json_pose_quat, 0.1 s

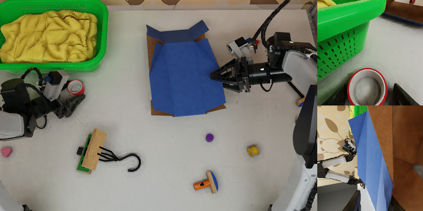R 403 -181 120, 6 94 -33, 7 -34 -94, 36. L 421 244 13, 63 -67 -40, -72 -70 3, 70. Camera 14 -27 834, 40 1 -92, 0 -100 -1
{"right": {"position": [0.403, -0.181, 0.120], "rotation": [0.576, -0.817, -0.012, -0.044], "gripper": 0.036}, "left": {"position": [0.421, 0.244, 0.013], "rotation": [0.225, 0.772, -0.318, 0.502], "gripper": 0.070}}

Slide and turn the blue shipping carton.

{"right": {"position": [0.401, -0.183, 0.103], "rotation": [0.565, -0.825, 0.001, -0.024], "gripper": 0.034}, "left": {"position": [0.429, 0.248, 0.015], "rotation": [0.208, 0.775, -0.315, 0.507], "gripper": 0.069}}
